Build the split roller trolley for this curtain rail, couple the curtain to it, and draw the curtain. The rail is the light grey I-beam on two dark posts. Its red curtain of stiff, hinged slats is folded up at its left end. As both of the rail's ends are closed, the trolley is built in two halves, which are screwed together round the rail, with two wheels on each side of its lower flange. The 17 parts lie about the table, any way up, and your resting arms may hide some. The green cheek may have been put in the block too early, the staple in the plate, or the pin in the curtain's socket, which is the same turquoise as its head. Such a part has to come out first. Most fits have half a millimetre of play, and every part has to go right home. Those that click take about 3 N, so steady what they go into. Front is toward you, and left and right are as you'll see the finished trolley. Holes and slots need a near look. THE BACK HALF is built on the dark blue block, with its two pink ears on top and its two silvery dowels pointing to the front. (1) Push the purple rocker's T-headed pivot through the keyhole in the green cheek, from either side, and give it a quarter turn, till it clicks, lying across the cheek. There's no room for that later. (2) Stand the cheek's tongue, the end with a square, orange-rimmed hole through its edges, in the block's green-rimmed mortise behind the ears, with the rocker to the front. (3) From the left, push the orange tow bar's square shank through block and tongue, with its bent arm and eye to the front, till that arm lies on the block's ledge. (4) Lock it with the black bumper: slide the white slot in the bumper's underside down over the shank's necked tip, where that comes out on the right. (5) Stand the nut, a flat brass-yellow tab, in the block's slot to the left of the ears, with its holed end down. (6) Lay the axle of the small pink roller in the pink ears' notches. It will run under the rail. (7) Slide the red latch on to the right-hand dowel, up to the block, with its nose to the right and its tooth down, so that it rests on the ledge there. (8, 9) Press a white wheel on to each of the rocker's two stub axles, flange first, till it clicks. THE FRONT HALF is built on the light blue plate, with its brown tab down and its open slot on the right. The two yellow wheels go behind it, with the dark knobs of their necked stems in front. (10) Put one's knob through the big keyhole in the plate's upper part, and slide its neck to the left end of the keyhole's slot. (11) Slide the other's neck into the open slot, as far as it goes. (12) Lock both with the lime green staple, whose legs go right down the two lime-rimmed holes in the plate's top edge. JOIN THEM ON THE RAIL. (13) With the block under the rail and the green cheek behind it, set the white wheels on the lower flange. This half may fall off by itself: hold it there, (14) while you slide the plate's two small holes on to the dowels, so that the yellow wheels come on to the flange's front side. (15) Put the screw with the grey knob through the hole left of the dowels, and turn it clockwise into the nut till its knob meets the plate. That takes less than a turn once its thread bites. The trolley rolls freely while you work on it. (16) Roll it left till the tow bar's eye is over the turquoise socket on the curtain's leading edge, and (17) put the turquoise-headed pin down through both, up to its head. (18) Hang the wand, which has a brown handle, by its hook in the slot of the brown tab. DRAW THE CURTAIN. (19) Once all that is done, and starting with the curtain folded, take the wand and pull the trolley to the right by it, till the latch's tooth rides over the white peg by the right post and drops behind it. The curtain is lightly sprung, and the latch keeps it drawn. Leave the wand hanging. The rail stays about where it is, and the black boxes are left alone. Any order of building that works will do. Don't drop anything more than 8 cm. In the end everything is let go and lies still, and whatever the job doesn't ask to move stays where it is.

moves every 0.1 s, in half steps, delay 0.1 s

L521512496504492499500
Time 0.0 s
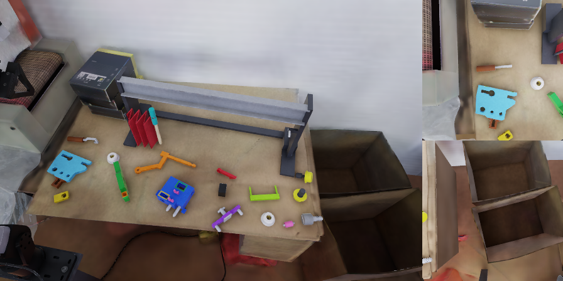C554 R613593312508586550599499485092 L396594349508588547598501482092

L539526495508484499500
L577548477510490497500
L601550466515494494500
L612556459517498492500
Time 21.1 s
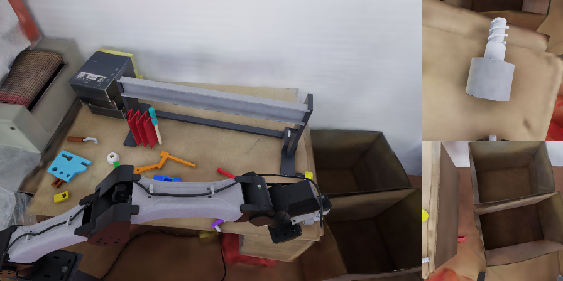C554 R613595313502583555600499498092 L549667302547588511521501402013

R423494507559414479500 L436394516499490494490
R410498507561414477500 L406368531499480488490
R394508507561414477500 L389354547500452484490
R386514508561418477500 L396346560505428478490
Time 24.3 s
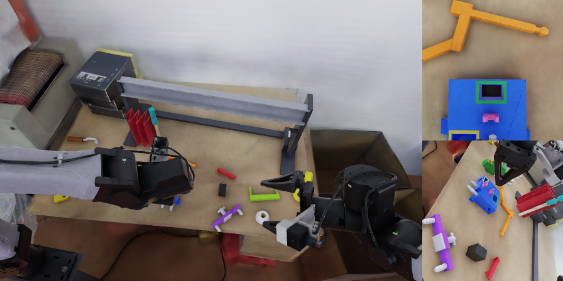C554 R528633302411535528491425565092 L469651322506587549599501487013

L504510500500502500490
L508520503500504496490
L505526505
L503528504500504498490
L506522503500504500490
L504518500
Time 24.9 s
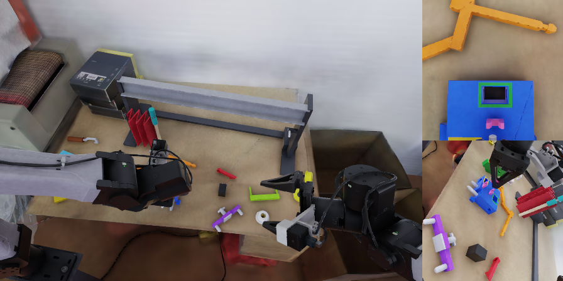C554 R528633302411535528491425565092 L469655322507586550599500486013

L504514499
L502510498
L504506499
L504506499
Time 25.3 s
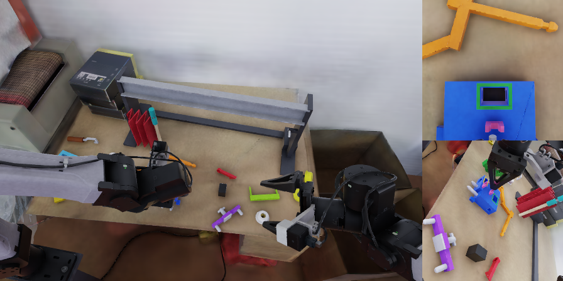C554 R528633302411535528491425565092 L469656322508586550599499486013

L502506498
L502506498
L502506498
L502504498
hold
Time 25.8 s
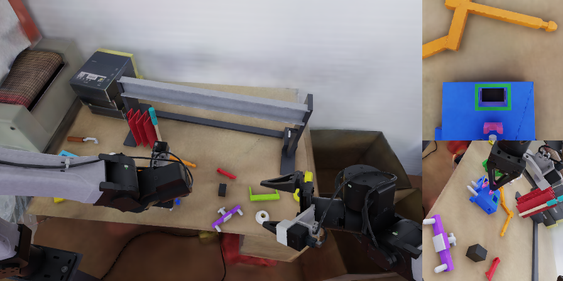C554 R528633302411535528491425565092 L469657322507586550599500485013

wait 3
L500506500498500502490
L498510500500500504490
L496516500497500506490
L494516499497498506490
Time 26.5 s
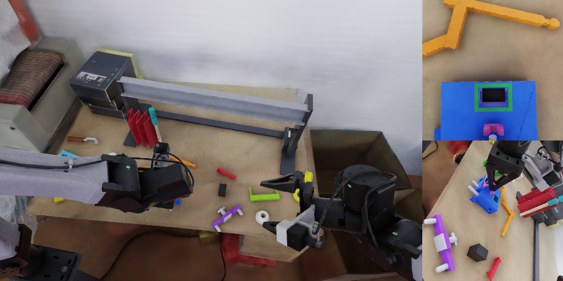C554 R528633302411536528491425566092 L469657322507587550599501485013

L492516497497498506490
L492514497497500506490
L494508497
L494506497
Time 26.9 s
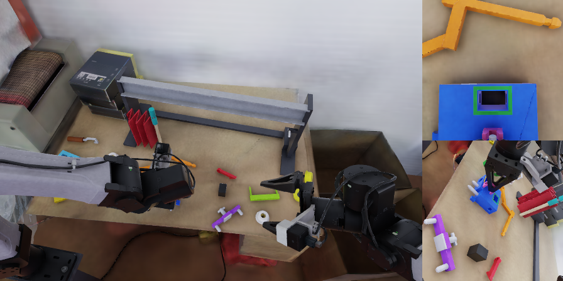C554 R528633302411536528491425566092 L469658322506587550599502485013

L494506497
L494506497
L494506497
L494506497
L496506498
L496506498
L496506498
L498506498
L501508494498500502490
L503512490496502500490
L499514488496502501490
L494518487494502503490
L490522487493502505490
L488524484491502507490
L488524484491502507490
L488524484491502507490
L490524485493502507490
L490524485493502505490
L490524487491502505490
L490524487491502505490
L488524484491502507490
L488524482491502507490
L488510486493502507490
L489496491495500505490
L493488493
L497482496496500501490
L499478496
L502474496498502498490
L504474497
L504476497
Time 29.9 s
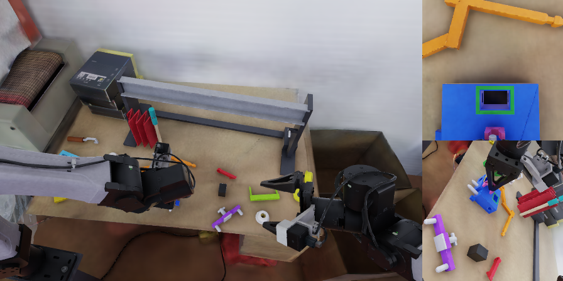C554 R528633302411536528491425566092 L469658322505587549599503485013

L506476497
L504476497
L504476497
L504478497
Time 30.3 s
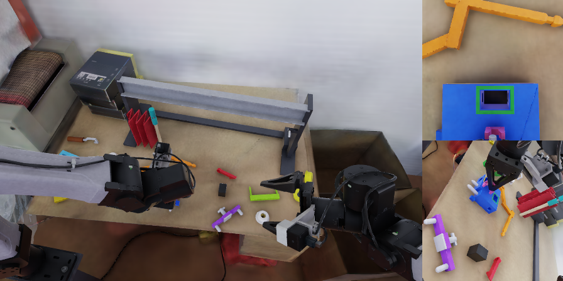C554 R528633302411536528491425566092 L469657322504587549599504484013

L506480497
L504484499
L504490500
hold
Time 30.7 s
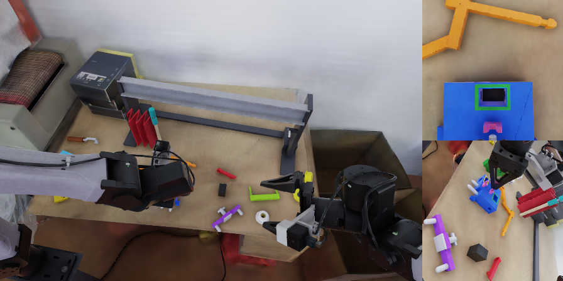C554 R528633302411536528491425566092 L469655322506587549599502484013

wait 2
L502504498
L504508499502498498490
L502512496
L500514496
L500514496
L499514496
L496514498
L496514498
L496514498
L496514498
L496514498
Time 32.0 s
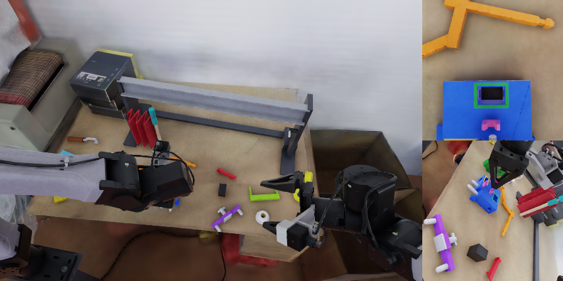C554 R528633302411536528491425566092 L469656321506587549599502484013

L496512500
L500508502
L500504504
L500502504
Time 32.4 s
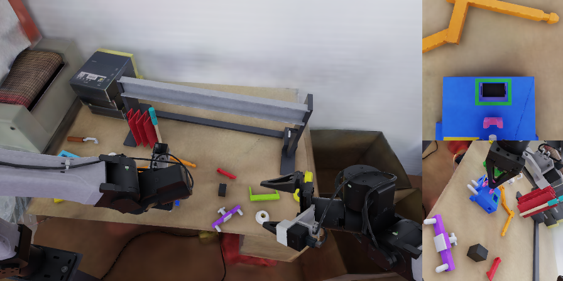C554 R528633302411536528491425566092 L469656321507587549599501485013

L498504504
L498504502
L498504502
L498504502
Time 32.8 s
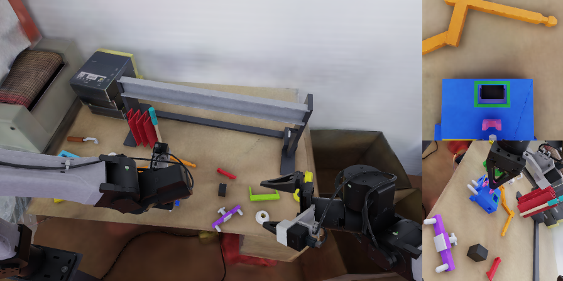C554 R528633302411536528491425566092 L469656321507587549599501485013

L498504500
hold
hold
hold
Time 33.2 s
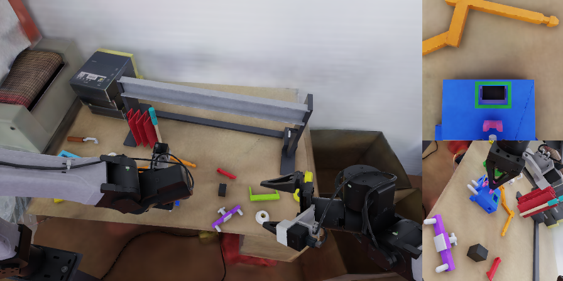C554 R528633302411536528491425566092 L469657321506587549599502485013

L500502502
L499502506
L499502506
L499500506
L500500504
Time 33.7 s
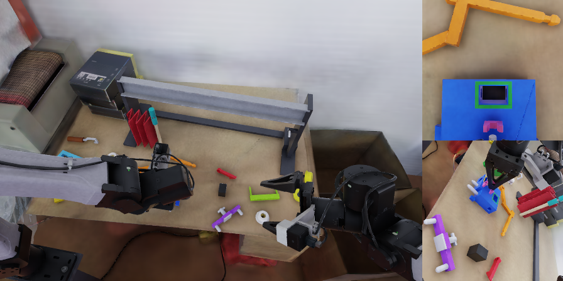C554 R528633302411536528491425566092 L469657321506587549599502485013

L500500504
hold
hold
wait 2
L498504500
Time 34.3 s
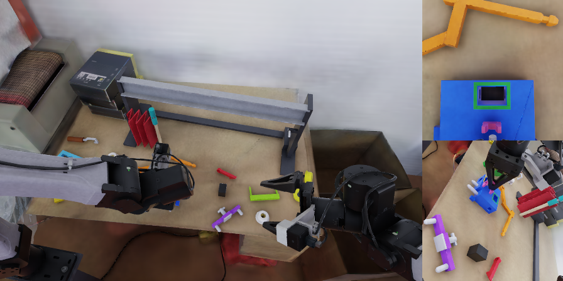C554 R528633302411536528491425566092 L469657322506587550599502485013

L496508498500498504490
L496514498
L496516498497498506490
L496514498497500506490
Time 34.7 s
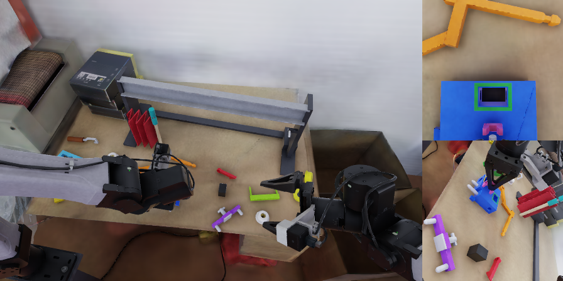C554 R528633302411536528491425566092 L469657322506587550599502485013

L497514496497500506490
L497512496497498506490
L496512498
L496512498
L498512498
L498510498
L498510498
L500510498
L500510498
L500510498
L500510496
L500510496
L502514498500500502490
L504516502500502500490
L498522498
L491526493495502505490
L489526491493502505490
L487524488493502507490
